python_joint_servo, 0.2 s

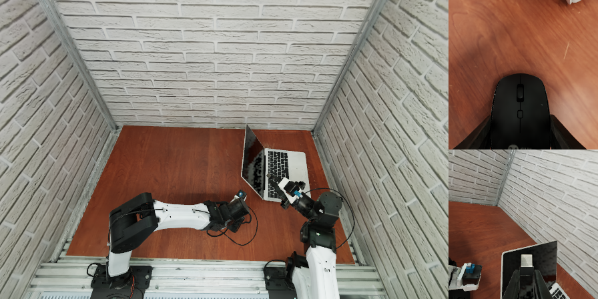R joints -14 35 22 14 -59 -25, 248 -219 268, 72 70 0, 63 -65 42, 13. L joints -67 113 70 -20 -17 -27, 220 -94 26, 43 -29 -85, -58 -82 -1, 58. Camera -122 -45 882, 63 -1 -78, 1 -100 2
right.servo_j([-0.249, 0.613, 0.375, 0.252, -1.027, -0.432])
right.gripper.move(0.013)
left.servo_j([-1.164, 1.967, 1.229, -0.349, -0.298, -0.475])
left.gripper.move(0.058)

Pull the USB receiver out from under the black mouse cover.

right.gripper.move(0.006)
left.servo_j([-1.165, 1.955, 1.235, -0.342, -0.294, -0.478])
left.gripper.move(0.050)
